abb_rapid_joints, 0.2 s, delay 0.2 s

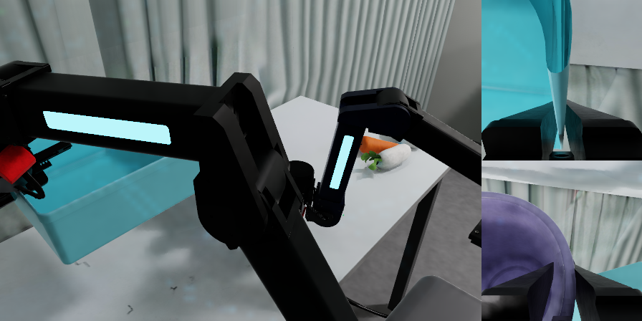R joints 31 152 69 85 6 -5, 506 36 100, 90 43 2, -43 90 -9, 19. L joints 27 119 116 -53 22 18, 495 434 293, 63 -10 -77, 0 99 -13, 3. Camera -70 522 648, 61 -58 -54, -69 -72 -1
T_ROB_R: MoveAbsJ [31.5,152.1,68.9,84.8,6.2,-5.0], vmax, fine, tool0;
T_ROB_R: g_MoveTo 19.1;
T_ROB_L: MoveAbsJ [26.9,119.0,116.4,-53.4,21.7,17.7], vmax, fine, tool0;
T_ROB_L: g_MoveTo 2.7;

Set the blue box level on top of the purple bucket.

T_ROB_R: MoveAbsJ [31.9,156.2,71.1,87.3,6.3,-4.9], vmax, fine, tool0;
T_ROB_R: g_MoveTo 0.0;
T_ROB_L: g_MoveTo 0.0;
